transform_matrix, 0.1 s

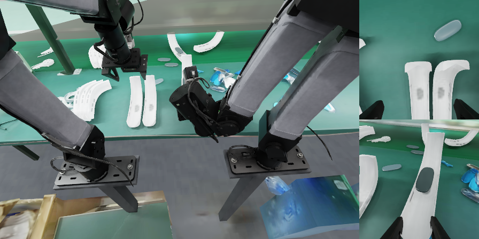R 213 -34 68, 92 14 -36, 16 -99 3, 37. L 286 151 110, 27 -2 -96, -4 -100 1, 88. Camera -203 4 458, 64 -1 -77, -5 -100 -3
right matrix: 0.353 0.160 0.922 0.213 0.083 -0.987 0.139 -0.034 0.932 0.028 -0.362 0.068; gripper: 0.037
left matrix: 0.962 -0.039 0.271 0.286 -0.034 -0.999 -0.022 0.151 0.272 0.012 -0.962 0.110; gripper: 0.088

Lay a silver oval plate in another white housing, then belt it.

right matrix: 0.326 0.327 0.887 0.254 0.117 -0.945 0.305 -0.011 0.938 0.004 -0.347 0.080; gripper: 0.000
left matrix: 0.927 -0.075 0.367 0.297 -0.071 -0.997 -0.025 0.170 0.368 -0.002 -0.930 0.125; gripper: 0.092
